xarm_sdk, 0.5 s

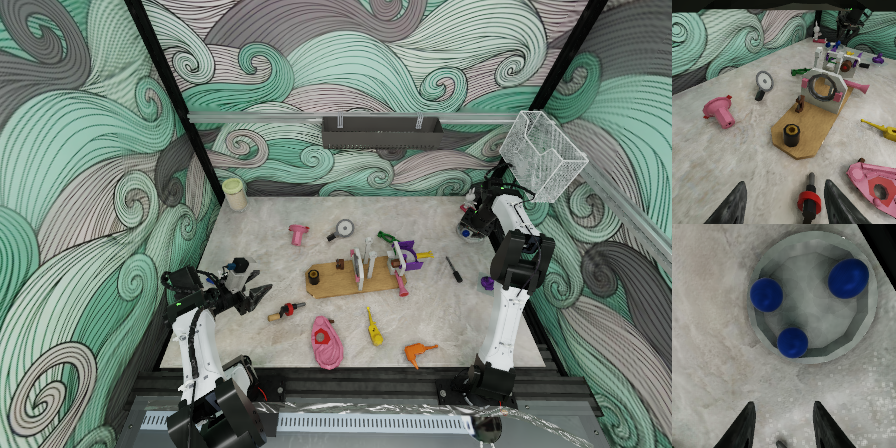R 512 -414 67, 25 1 -97, -58 -80 -16, 41. L 231 273 194, 65 -67 -36, -71 -70 1, 58. Camera -132 66 861, 65 1 -76, 1 -100 0
right.set_servo_cartesian([511.6, -414.5, 67.3, -170.5, -11.1, -37.7])
right.set_gripper_position(367)
left.set_servo_cartesian([231.0, 272.9, 193.5, 179.1, -68.9, -44.5])
left.set_gripper_position(515)

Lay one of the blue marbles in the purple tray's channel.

right.set_servo_cartesian([527.2, -431.1, 70.2, -170.5, -15.3, -41.3])
right.set_gripper_position(366)
left.set_servo_cartesian([231.0, 272.9, 193.6, 179.2, -69.0, -44.7])
left.set_gripper_position(523)
